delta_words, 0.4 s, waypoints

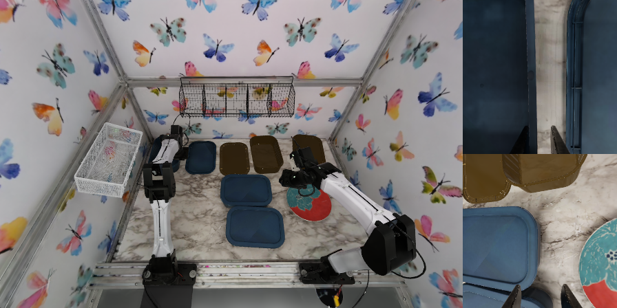R 232 734 451, -25 88 41, 96 28 -1, 37. L -288 857 682, -13 93 35, 99 13 2, 20. Camera 906, 0 77 64, 100 0 0

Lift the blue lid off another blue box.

R right 0 open 1 L right 10 up 58 near 18 tipaway 2 open 1
